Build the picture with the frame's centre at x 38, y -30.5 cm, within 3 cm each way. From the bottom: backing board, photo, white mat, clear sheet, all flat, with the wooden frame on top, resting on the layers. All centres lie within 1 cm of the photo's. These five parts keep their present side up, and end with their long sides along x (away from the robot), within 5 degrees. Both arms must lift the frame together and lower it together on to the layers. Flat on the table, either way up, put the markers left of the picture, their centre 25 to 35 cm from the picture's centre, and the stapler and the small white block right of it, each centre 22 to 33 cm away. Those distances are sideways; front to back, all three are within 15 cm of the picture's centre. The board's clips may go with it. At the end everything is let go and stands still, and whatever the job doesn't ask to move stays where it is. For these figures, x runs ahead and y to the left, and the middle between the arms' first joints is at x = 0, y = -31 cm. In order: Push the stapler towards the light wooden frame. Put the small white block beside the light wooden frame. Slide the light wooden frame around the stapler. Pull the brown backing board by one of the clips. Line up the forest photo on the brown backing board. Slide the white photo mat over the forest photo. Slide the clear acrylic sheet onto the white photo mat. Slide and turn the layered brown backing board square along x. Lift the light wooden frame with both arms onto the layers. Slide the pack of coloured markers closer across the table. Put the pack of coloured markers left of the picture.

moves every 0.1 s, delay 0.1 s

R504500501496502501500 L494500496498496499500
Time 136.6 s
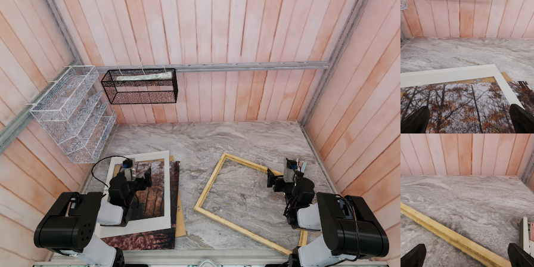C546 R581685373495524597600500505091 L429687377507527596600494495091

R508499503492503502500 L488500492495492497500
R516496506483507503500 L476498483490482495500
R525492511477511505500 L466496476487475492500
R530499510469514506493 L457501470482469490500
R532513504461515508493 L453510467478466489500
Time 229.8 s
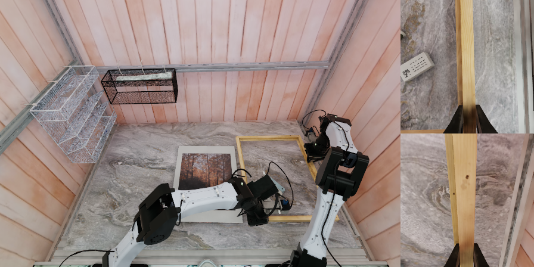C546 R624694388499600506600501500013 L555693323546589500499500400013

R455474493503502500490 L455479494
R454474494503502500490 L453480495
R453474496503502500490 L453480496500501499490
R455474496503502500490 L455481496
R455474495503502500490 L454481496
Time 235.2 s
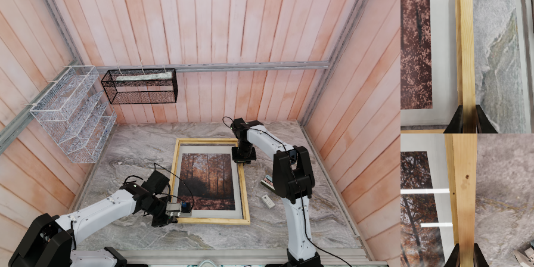C546 R544697386501600507600499496013 L473696324547588499496501400013

R499495502 L501497500
R500495502 L501498500
R500496502
R500496502 L501498500
R500498502 L500500500
R499499503 L499502500
R499503504 L498507499499500500490
R498507505502501500490 L497511497498500501490
R498511504 L496515496
R498515504 L495517495
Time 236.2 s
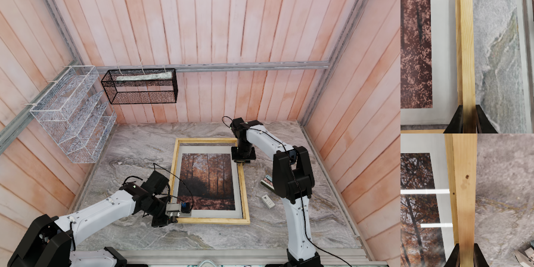C546 R544696387501600507600499497013 L473697324547588500496502400013

R499519502 L495518494497500502490
R500521501 L496519494496500502490
R501522501499501500490 L496519494496500502490
R502521501 L496519495496500502490
R502522500 L496518494495500502490
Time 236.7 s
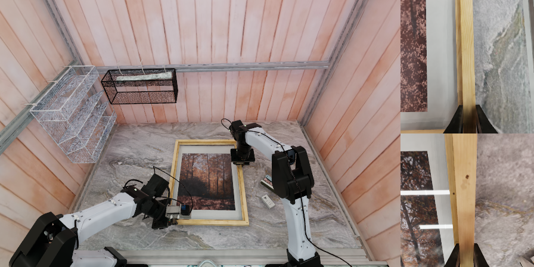C546 R543699387502600508600498497013 L473701324547588500496502400013

R502524498 L495518492495500503490
R502522498 L495515492495500502490
R502519499 L496513492495499502490
R502519499 L496513492495499502490
R501519499 L496513492495499502490
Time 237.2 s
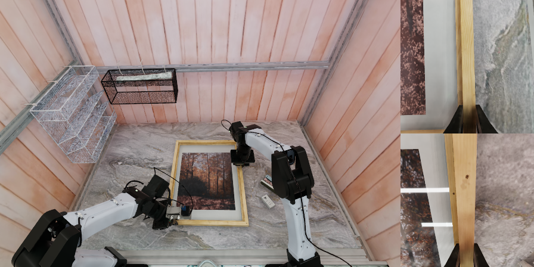C546 R543701386502600509600498496013 L473702324547588500496502400013

R502519499497500500514 L496513492495499502514
R502519499497500500509 L495513492495499502509
R502519499497500500507 L496512492495500502507
R505519498497501498500 L497509495497500502500
R507519497497501497500 L497509495497500502500
R507519497497501497500 L497509495497500502500
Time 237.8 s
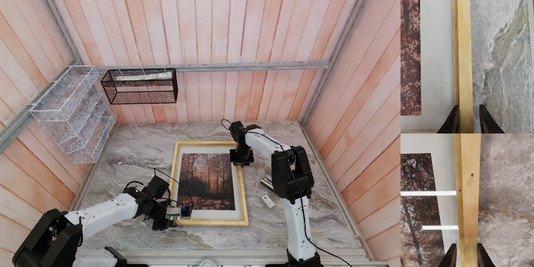C546 R542701387499600510600501497022 L472703323547588499497501400022

R507519496497501497500 L497509495497500502500
R507519496497501497500 L497509495497501502500
R507518496496501497500 L497509495497501502500
R507515496496501497509 L497506495497501502509
R507511496496501497509 L497503495497501502509
R507503496496501497515 L497494496497500502515
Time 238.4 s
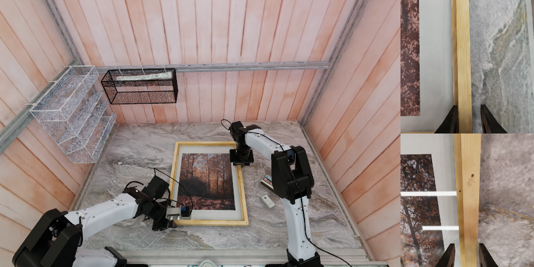C546 R542701387499599510600501497026 L473703323547588499497500400025

R508494496496501496510 L496486498498500502511
R510480496497501496512 L497469499499500502513
R513470495496501496508 L500454503501501500508
R534471495496503496521 L505445505502500499506
R555474496496504496518 L506446501
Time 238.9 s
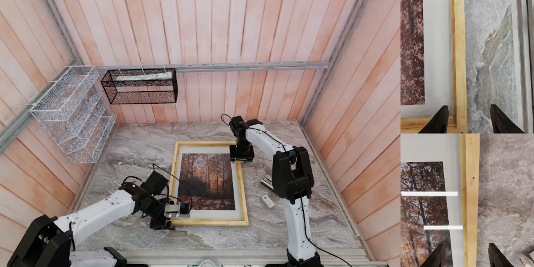C546 R541695388498599510600502497048 L472697322545589496497497400047

R581484496496506496529 L509457500497497500500
R599490500497507496521 L513466500494495499500
R603495494498506497513 L518478505491490497500
R599499487497504497500 L522487510488486496500
R593500480497502497500 L526492514486483494500
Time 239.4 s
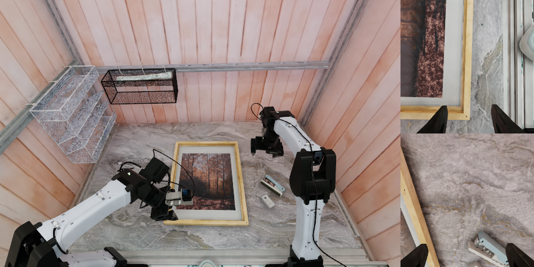C546 R572684389500599512599502484087 L476679324547588497505494400049

R590499479498502497500 L530490515486482491500
R588500471498502498500 L534487517488482489500
R587500466498502498500 L537485519489482487500
R580502456498502498500 L538485521489482487500
R574502449499502498500 L538485522489481487500
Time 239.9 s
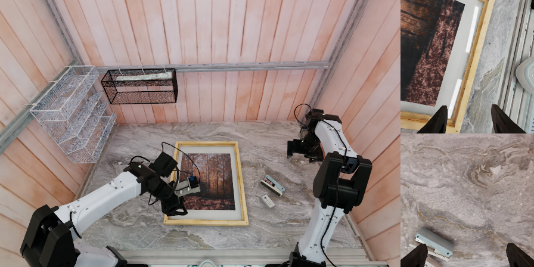C546 R608681380502599513597501474088 L483679329551586493528476407049

R557505434499502499500 L538484522490481487500
R545506425500502499500 L538483522490481486500
R533507417500502499500 L538483522490481486505
R528507417500502498500 L539483523490482486505
R520508415500502498500 L539483523490482486500
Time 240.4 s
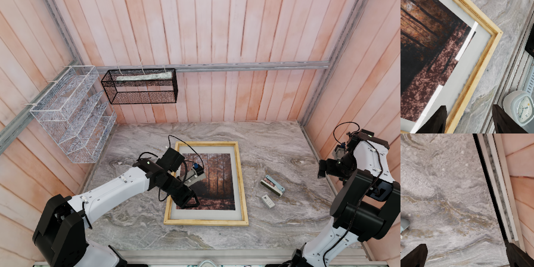C546 R627680350504599513594501465088 L493678334559581495549460423052

R513511413500502499500 L539482524490482486500
R506512411499503500500 L539481524490482486500
R504512410499503500500 L539481524491482486500
R501512410498504501500 L540482520491482486500
R498514409496504503500 L541483517491482486500
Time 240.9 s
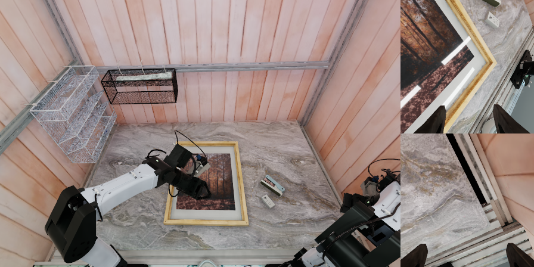C546 R632679314510598516588499453088 L503676340566575499562445445053

R494515408495504506500 L542485513491481486500
R491516409494504508500 L542487512492481487500
R488517410495504509500 L541489512492480488500
R486518412496504510500 L539493511492479489500
R484522414497503511500 L538495511491479489500
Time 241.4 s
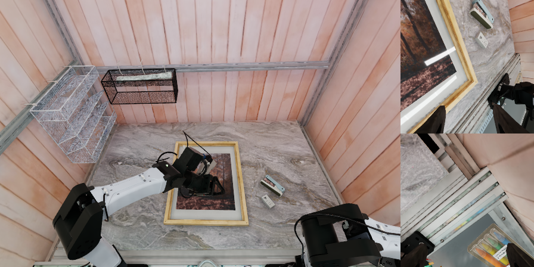C546 R633680276514598510577495436088 L515674340572569504567432470053

R486524415498503510500 L537496511491479489500
R487525414498502508500 L537497510491478489505
R487527413498502506500 L537498510491478489505
R486528412497501506500 L537497509492478489500
R485528413498501506500 L536496510492478489500
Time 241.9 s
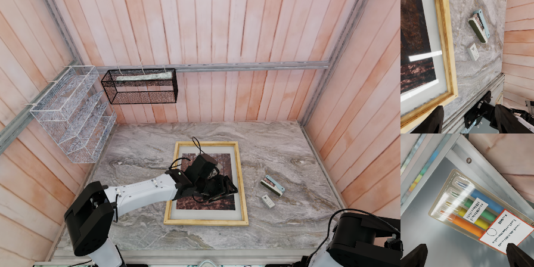C546 R629687241510599507566499425088 L527676339575565512566425498058

R485524429498499506500 L531494511494482489500
R485521446499499506500 L527490512497485490500
R486516473500497506500 L521486513500490491500
R487513488501497506500 L517483512503494491500
R487513497502498506500 L515482511505497492500
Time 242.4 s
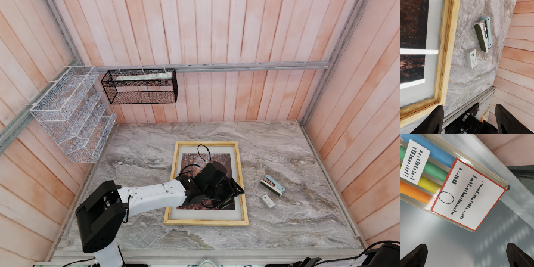C546 R627691217510599503564496423088 L533679339573565519562424520058

R487513498503499506500 L515482510506499493500
R487513498503500506500 L514484509506500493500
R486513499503500507500 L514484508506500493500
R486513499503500507500 L514484507506500493500
R486513499503500507500 L514485507506501494500
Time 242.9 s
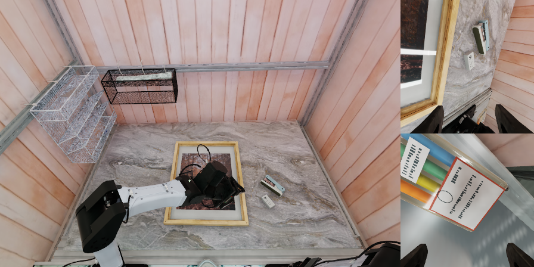C546 R627691217510599502565495424088 L533679340574564521560423522058

R486513499503500507500 L513485507506501494500
R486513499503501507500 L513485506506501494500
R486513499503501507500 L513485506506501494500
R488511500503501506500 L513485506506501494500
R489509500503500505500 L513485506506501494500
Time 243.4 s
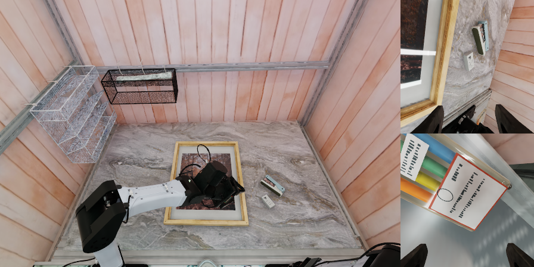C546 R627692216509600502565496424088 L533678340574564521560423522058

R490509501503500505500 L513485506506501494500
R490509501503500505500 L512486506505501495500
R490509501503500505500 L510489506504501496500
R490509501503500505500 L506494504503501497500
R490509501503501505500 L503498502
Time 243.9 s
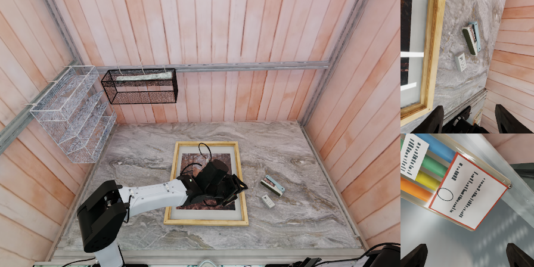C546 R627692216509600503565496424088 L536675341577560523557420519058

R490509501503501505500 L502499501
R490509501503501505500
R490509501503501505500
R490509501503501505500
R491507501503501504500
